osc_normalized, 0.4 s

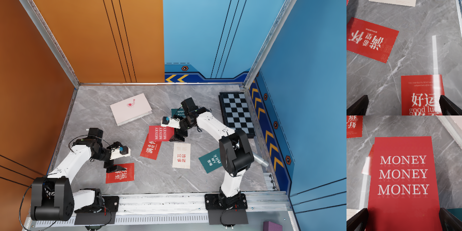R 329 -49 104, 0 64 -77, 100 -1 0, 90. L 192 189 78, 3 -65 -76, -100 -5 0, 94. Camera -124 -32 991, 53 -3 -85, -2 -100 2

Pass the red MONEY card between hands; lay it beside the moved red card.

[0.000, 0.000, 0.000, 0.000, 0.000, 0.000, -0.80, 0.226, -0.197, 0.135, -0.034, 0.057, -0.029, -1.00]
